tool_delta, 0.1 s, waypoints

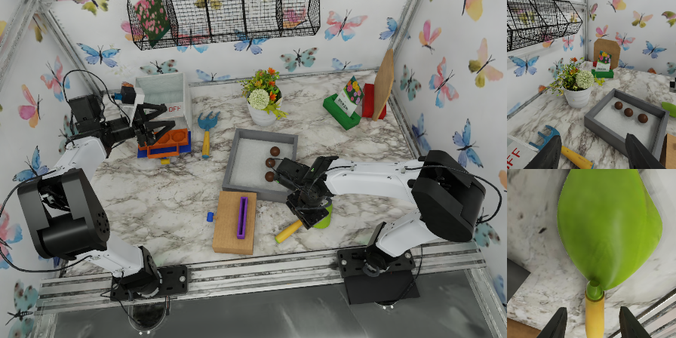R 118 814 313, -6 100 -3, 57 1 -82, 49. L -249 605 519, 87 14 46, 47 -2 -88, 60. Camera 860, -2 86 51, 100 3 0

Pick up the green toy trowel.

R500497511503500499501 L501500500500499501501
